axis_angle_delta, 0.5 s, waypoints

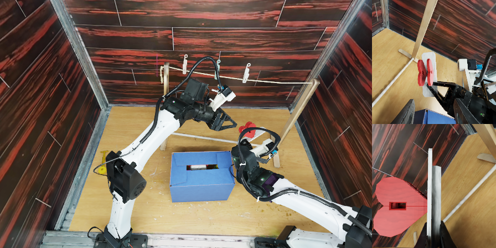R 339 -175 231, 93 -23 -29, -37 -52 -77, 15. L 359 -97 339, 4 -90 -44, -89 -23 39, 51. Camera -101 53 893, 63 2 -78, 3 -100 0

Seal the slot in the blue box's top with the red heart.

right position: -0.5 2.5 4.3; rotation: 0.56 -0.77 -0.31 12.2; gripper: 0.0
left gripper: 5.3
